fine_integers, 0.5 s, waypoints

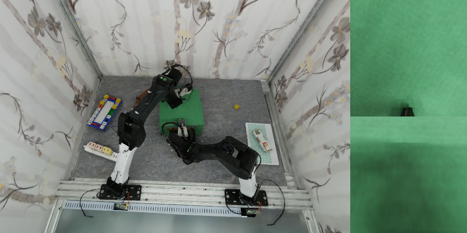R 331 10 50, 89 3 -46, 5 -100 4, 94. L 438 51 140, 19 -25 -95, -84 -55 -2, 0. Camera -122 33 974, 50 2 -86, 4 -100 0
33058,1047,4980,26754,989,16277,9426,43848,5058,13974,26197,-14166,4297,0

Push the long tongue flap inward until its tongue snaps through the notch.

34299,1621,6474,26711,375,16887,9384,42335,5625,11444,26366,-14212,2762,0
